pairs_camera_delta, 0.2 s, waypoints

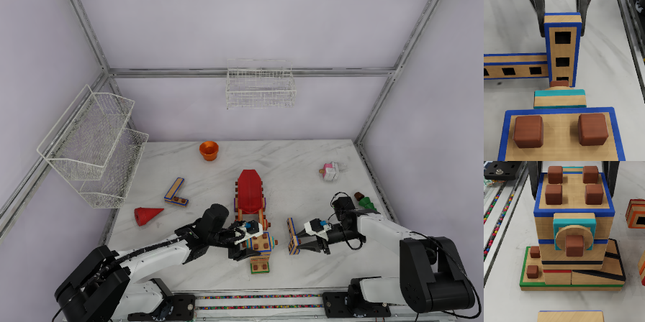R 188 269 776, -93 30 23, -9 -76 64, 31. L 47 269 765, 87 28 41, 6 76 -65, 63. Camera 878, 0 -65 -76

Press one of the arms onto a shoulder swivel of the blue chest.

R: position x=+1 y=-1 z=+0 rotation rx=+0.0 ry=+0.3 rz=+0.1 grip=-31 | L: position x=-1 y=+3 z=+3 rotation rx=-0.3 ry=-0.5 rz=+0.1 grip=-41
